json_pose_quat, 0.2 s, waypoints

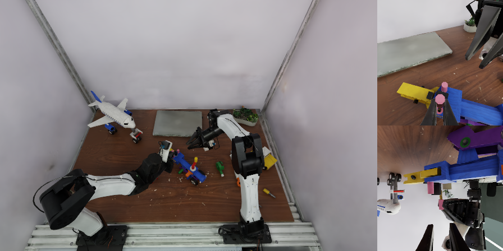R 363 -67 146, -25 84 -49, -96 -27 2, 21. L 327 22 128, 82 -45 -36, -47 -88 2, 10. Camera -120 -53 896, 63 -1 -78, -1 -100 1
{"right": {"position": [0.363, -0.067, 0.146], "rotation": [0.298, -0.685, 0.523, 0.410], "gripper": 0.021}, "left": {"position": [0.327, 0.022, 0.128], "rotation": [0.146, 0.802, -0.196, 0.545], "gripper": 0.010}}

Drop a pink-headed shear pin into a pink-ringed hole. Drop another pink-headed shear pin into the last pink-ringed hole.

{"right": {"position": [0.363, -0.066, 0.147], "rotation": [0.302, -0.685, 0.524, 0.407]}, "left": {"position": [0.327, 0.023, 0.114], "rotation": [0.142, 0.810, -0.195, 0.534], "gripper": 0.000}}
